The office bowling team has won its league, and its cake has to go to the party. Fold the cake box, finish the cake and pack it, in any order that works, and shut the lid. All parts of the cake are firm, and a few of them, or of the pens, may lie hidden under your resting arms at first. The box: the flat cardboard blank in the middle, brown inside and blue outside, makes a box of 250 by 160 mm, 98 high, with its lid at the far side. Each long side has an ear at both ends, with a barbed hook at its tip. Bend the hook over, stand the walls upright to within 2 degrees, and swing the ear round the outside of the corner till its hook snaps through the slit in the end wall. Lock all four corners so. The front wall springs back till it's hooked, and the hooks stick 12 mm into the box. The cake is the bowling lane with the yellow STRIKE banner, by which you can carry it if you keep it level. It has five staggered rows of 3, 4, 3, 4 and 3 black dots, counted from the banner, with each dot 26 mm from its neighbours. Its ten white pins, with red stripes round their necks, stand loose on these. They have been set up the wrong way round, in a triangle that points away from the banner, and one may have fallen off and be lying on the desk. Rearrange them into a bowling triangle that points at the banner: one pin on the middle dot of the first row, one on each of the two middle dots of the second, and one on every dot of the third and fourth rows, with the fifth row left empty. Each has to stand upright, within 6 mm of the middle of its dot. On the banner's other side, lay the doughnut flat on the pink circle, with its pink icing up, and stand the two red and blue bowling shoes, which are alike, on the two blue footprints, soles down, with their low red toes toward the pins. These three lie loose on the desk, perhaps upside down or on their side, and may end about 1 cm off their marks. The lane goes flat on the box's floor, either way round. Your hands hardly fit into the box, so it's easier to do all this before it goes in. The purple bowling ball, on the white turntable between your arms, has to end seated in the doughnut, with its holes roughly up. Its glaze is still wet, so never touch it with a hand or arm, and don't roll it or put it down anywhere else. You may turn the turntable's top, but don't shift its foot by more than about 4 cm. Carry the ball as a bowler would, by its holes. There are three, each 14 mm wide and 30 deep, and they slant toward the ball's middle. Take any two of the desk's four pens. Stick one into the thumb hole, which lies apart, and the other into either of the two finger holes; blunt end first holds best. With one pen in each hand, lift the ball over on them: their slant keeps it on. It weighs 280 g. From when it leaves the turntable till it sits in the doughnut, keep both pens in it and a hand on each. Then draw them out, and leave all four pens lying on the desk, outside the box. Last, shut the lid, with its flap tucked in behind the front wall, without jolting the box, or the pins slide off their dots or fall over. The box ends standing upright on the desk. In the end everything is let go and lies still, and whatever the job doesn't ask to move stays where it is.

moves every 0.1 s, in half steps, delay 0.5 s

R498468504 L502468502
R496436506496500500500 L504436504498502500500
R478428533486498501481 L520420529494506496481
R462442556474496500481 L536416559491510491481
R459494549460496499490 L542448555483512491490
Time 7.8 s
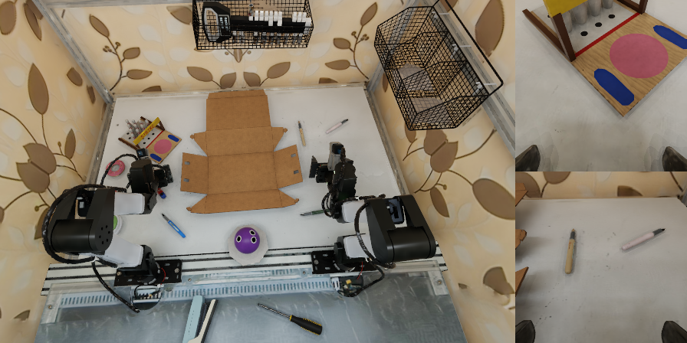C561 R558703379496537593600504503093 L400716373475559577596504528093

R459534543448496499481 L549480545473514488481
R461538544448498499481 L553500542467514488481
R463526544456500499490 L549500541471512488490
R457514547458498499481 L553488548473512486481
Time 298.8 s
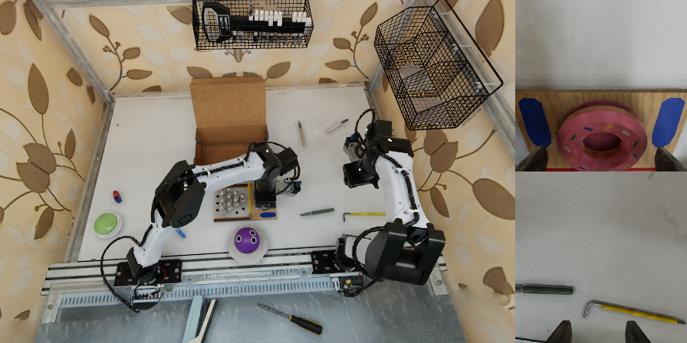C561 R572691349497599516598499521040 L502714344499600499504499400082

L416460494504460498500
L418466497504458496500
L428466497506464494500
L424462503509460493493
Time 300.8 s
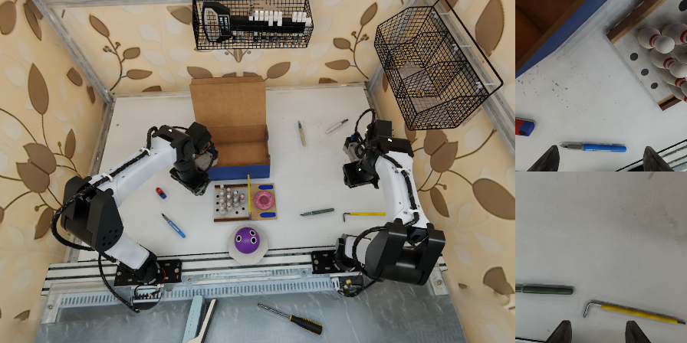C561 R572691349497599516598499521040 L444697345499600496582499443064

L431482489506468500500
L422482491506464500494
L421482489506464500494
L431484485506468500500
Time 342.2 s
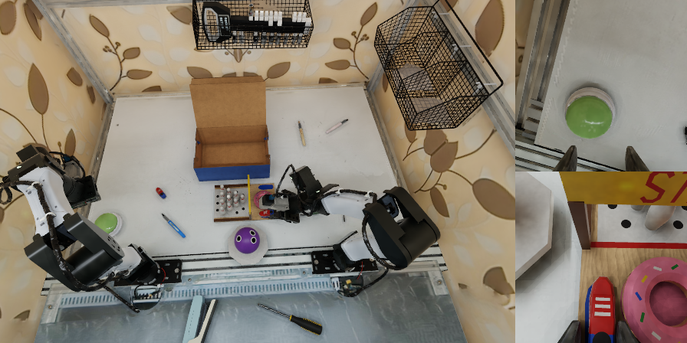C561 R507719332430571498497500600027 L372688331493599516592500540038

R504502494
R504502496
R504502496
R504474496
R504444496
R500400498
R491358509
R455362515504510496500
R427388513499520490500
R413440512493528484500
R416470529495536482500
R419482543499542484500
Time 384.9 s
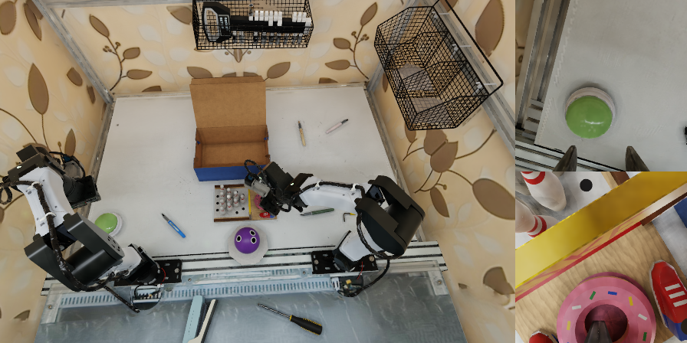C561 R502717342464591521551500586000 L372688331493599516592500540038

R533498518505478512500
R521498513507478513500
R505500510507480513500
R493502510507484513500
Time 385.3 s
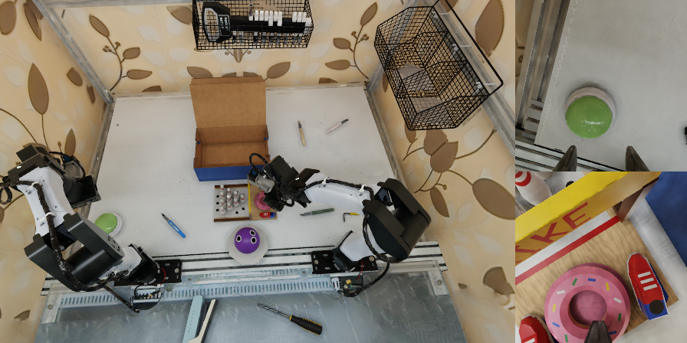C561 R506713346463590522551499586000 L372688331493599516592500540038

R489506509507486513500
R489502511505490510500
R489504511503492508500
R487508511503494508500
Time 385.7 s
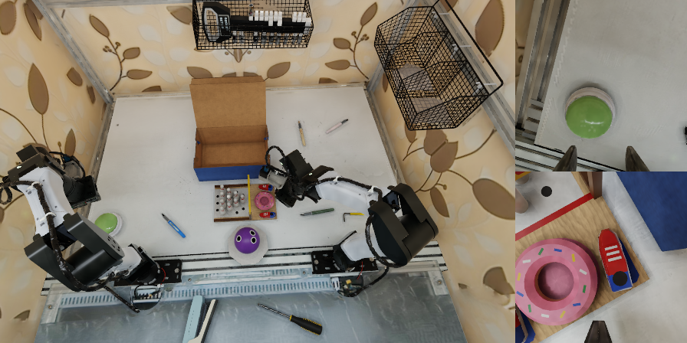C561 R514714349460589521547500588000 L372688331493599516592500540038

R489516507502494506500
R492518505500496506500
R491512507500496506500
R489504509502496506500
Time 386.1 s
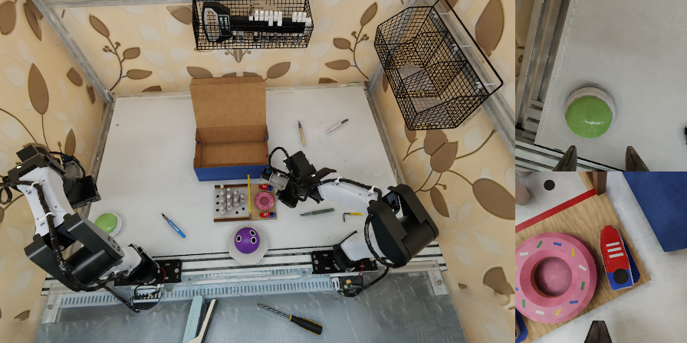C561 R514716349457588521543500590000 L372688331493599516592500540038

R491500509502496506500
R491500507502496506500
R494502506500496504500
R494502506
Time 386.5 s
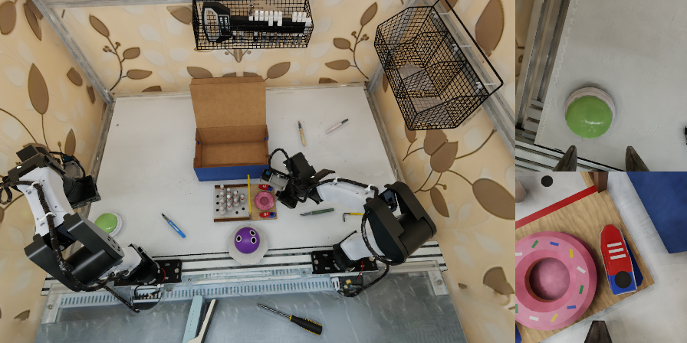C561 R514718349456588521542499591000 L372688331493599516592500540038

R494500506
R494502506
R494500506
R494500506
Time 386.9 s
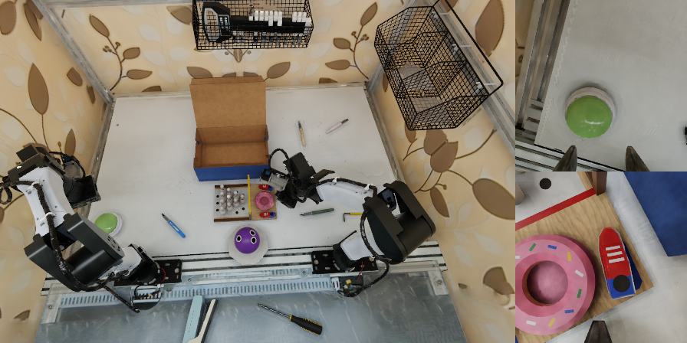C561 R513718349456587522542499591000 L372688331493599516592500540038

R494500506
R494500506
R494500506
R494500506
R494496506
R493494508
R493494508
R493494508
R496494506
R491490507
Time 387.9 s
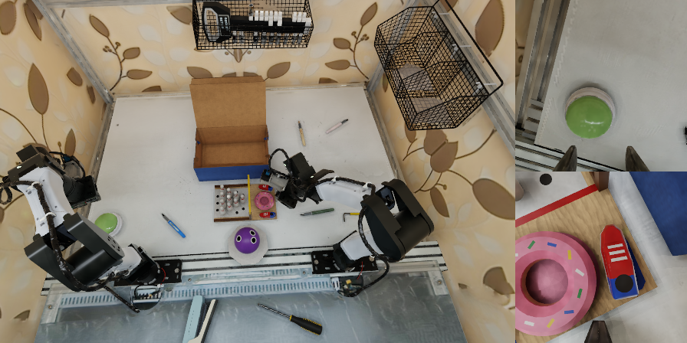C561 R513719349455587520541500591000 L372688331493599516592500540038

R489486509
R485486511
R481484515
R481488515
R481490513
R481492513
R481492515
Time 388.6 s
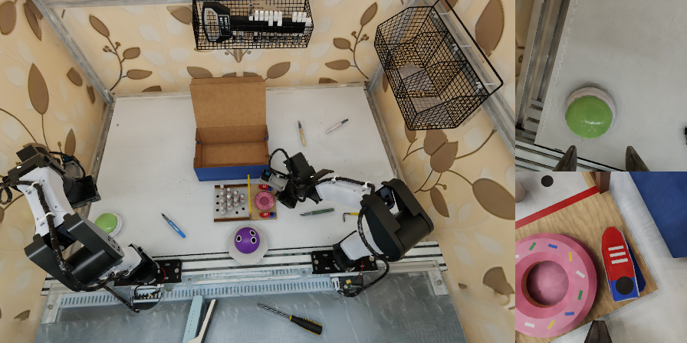C561 R513719349455587520541500591000 L372688331493599516592500540038

R483492517
R487490517
R489488519
R489488521
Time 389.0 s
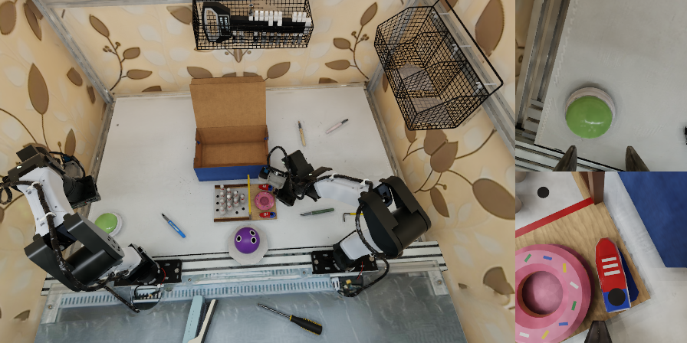C561 R512718351455587520541500591000 L372688331493599516592500540038

R491488519
R491490513
R491490509
R491490509
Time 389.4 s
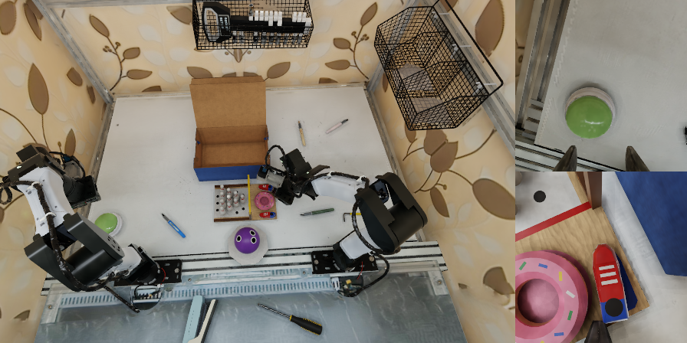C561 R511719352455587519540501591000 L372688331493599516592500540038

R491490509
R493490510
R493490510
R493492508
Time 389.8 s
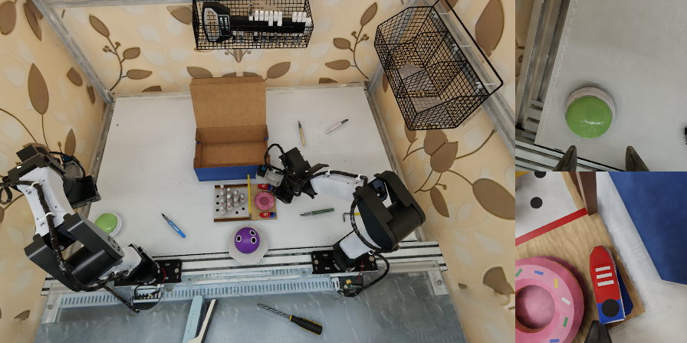C561 R510718353455587520540500591000 L372688331493599516592500540038

R494494506
R494492506
R495492508
R495494508
R495494508
R494494506
R494492506
R496492506
R495492508
R502490504 L530500502502502502500
R508488503 L560500506504506502500
R512486499 L584500506508506503500
R512486497 L564500502506502500500
R514470493 L560504500504498500500
R517460491 L566508500504498500500
R521450489 L584510502504500500500
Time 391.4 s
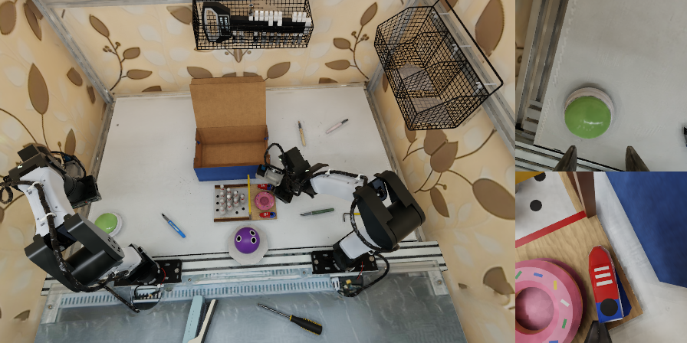C561 R510718354455587520541500591000 L374688332493598516592500538038

R514456493 L560504500504496502500
R518456493498504500514 L556502502506492502500
R529458492494510498507 L560506500504492502500
R537452490494516496500 L578508503506496502500
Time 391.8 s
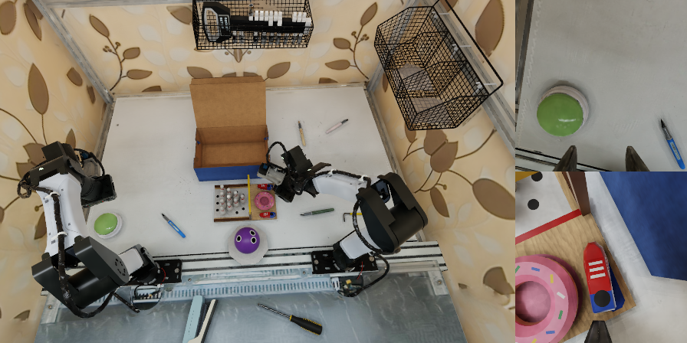C561 R511716354455587521541500591000 L386688334493598521595499533038

R531458492496514496500 L556504504506494500500
R533466490492520493506 L552506503506490502495
R543474493489528489506 L554506508506490502495
R553474493489534487500 L574506509508496505500
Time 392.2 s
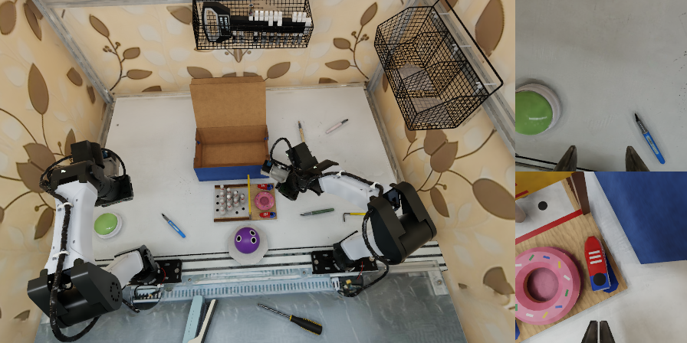C561 R514711353455587521542500591006 L398687334494597524596499528038

R544476497493528489500 L551504509508492503500
R544474497493530489506 L549504511510488505500
R548474497491532487506 L553504514510488505500
R554470496491536487500 L573504517510494505500
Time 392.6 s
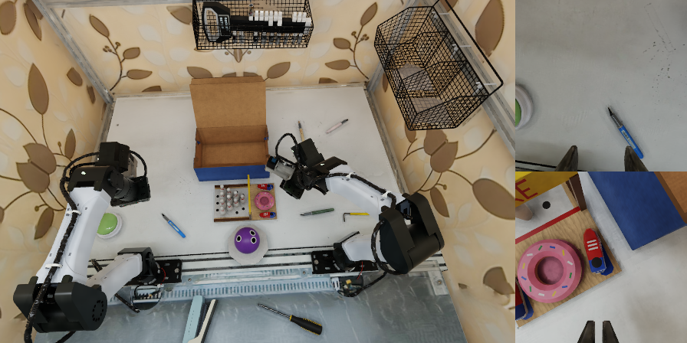C561 R518706352457588521547502588009 L411688335496596527597498524035

R544474497495528490500 L553502518510490503500
R547474493493528487507 L553496524512488503500
R549476493491530487507 L560488526516490501495
R555470494491534485500 L578486527518496501495
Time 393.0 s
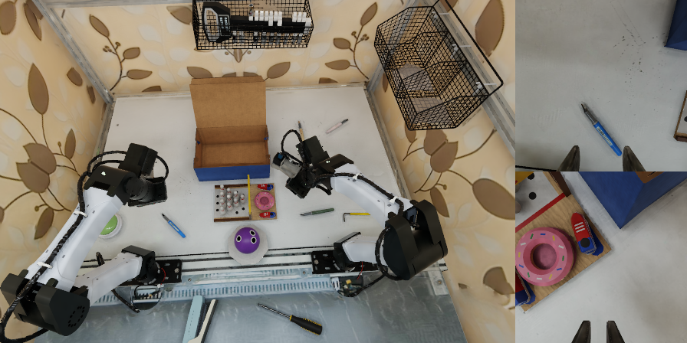C561 R523703351463590522558505581014 L423688335497595530598497520034

R547474493495530488500 L562484528516494499500
R545474493495530490506 L560484528518492501500
R545474493493532491506 L566484528518494501500
R548468495491534491500 L582486527518498501500
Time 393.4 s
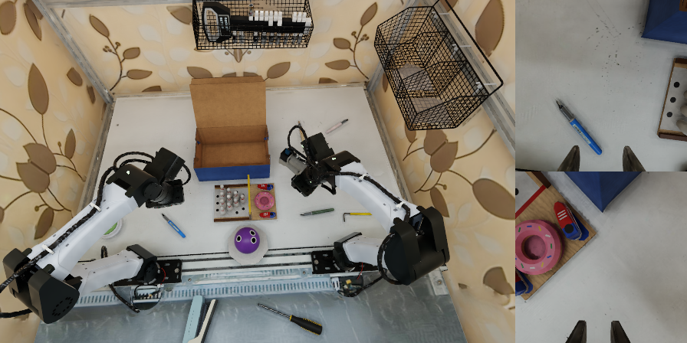C561 R529700351469592522568505573021 L433690335495595530598499517033

R538472497495528492500 L565486524516496499500
R538472495495528492507 L562486526516496499500
R543474491493530491507 L569484525516496501500
R549468493493534491500 L586486526516500501500
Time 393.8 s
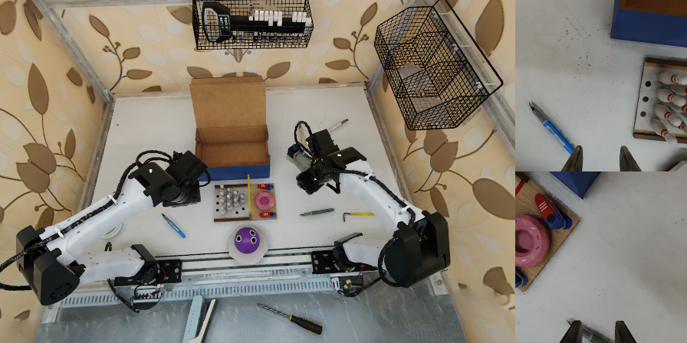C561 R534697351475594522577505564027 L445690336495594533599499515029

R540472495494528494500 L567488522514498501500
R539478493492528493506 L563490518514498501495
R541482493493530491506 L567490514512500501495
R545480493491532491500 L583492512512504503500
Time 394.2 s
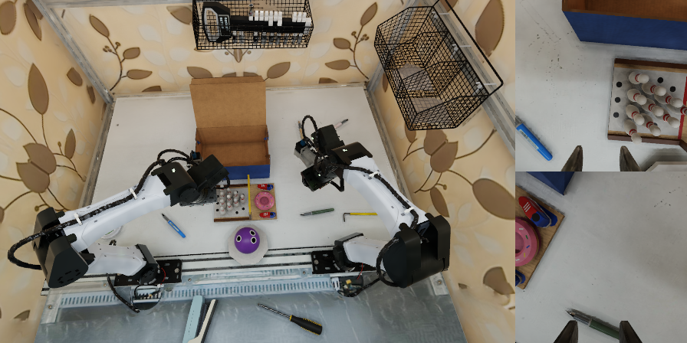C561 R538693351480596521585506553033 L456690337496593537599499512029

R536484494493526491500 L559494510508502503500
R535492486493516487500 L557498510508500505500
R535502480491510481500 L561500510508500505500
R538504476489506479500 L576504507510504507500
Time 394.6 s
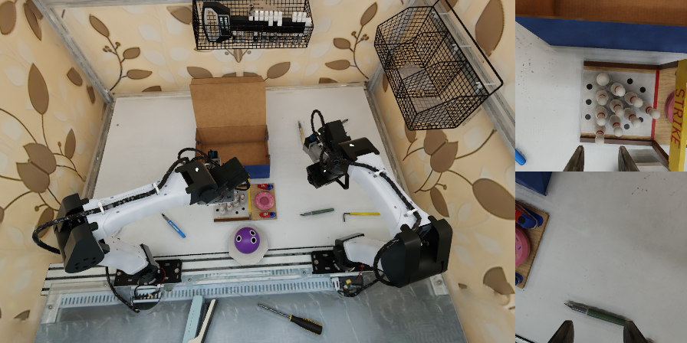C561 R543690351483596520591507541039 L468689338497591540600499509026

R533502480491506481500 L550506503508502507500
R525500486495504486500 L518520501504500506500
R521498491497504490500 L496528504504496506500
R516496495499504492500 L494538502502496506500
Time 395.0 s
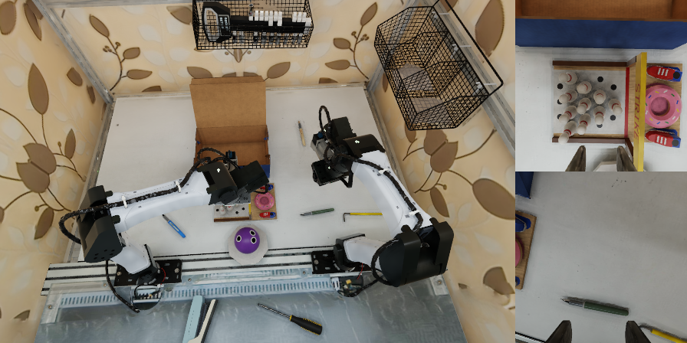C561 R547688351487597519594506532040 L480690339498591542600499506025

R514496495499504492500 L492546499501498508500
R514496495499504492500 L492540501501498508500
R514496495499504492500 L495524512506496504500
R512496495499504492500 L499512518510496503500
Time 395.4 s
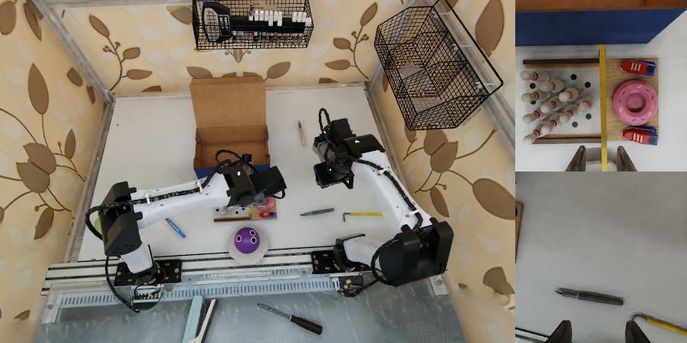C561 R549689349492598516595503531040 L489691338499591542600500502025

R512496495498504494500 L499506522512496503500
R512496495498504494500 L496506524514496503500
R512496495498504494500 L496504526514496503500
R512496495498504494500 L496504526514496503500
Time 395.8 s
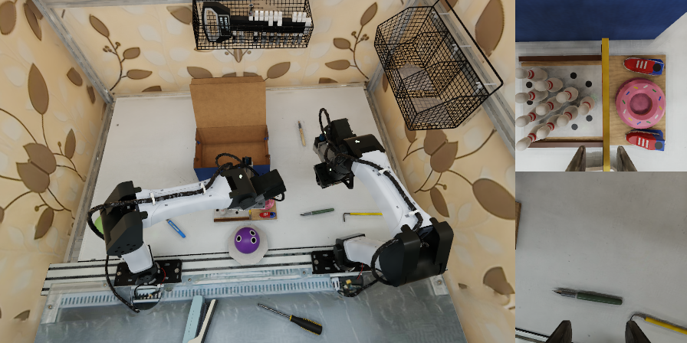C561 R550689349492598516595502531040 L489696337498591542600501503025

R512496495498504494500 L495504522512496505500
R510496495498502494500 L491506517510496507500
R510496497498502494500 L489508515508496507500
R510496499 L489510513506498506500
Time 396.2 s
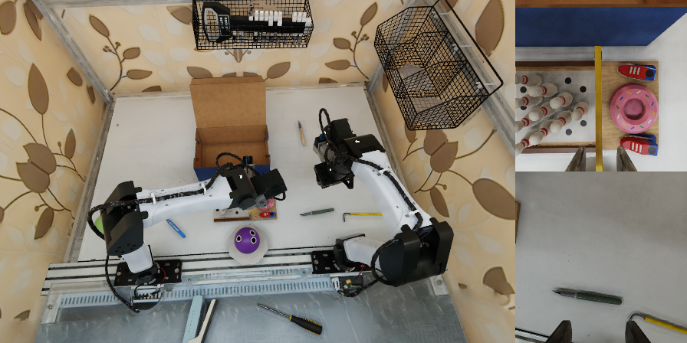C561 R550689349492598516595502531040 L491695339500590545600498503025

R508496499 L489510513506498506500
R508496499 L487510511505498508500
R508496497 L487510509505498508500
R508496497 L487510509505498508500
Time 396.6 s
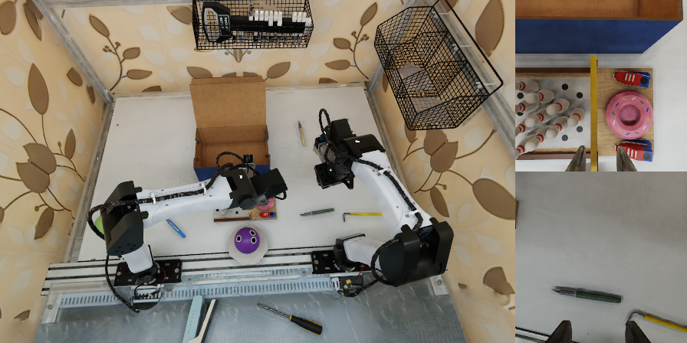C561 R550689348493599516595502531040 L491695340501588547600497504025

R508496497 L487512509505498508500
R508496499 L487512509505498508500
R508496499 L487512509505498508500
R506498498 L487512509503498508500
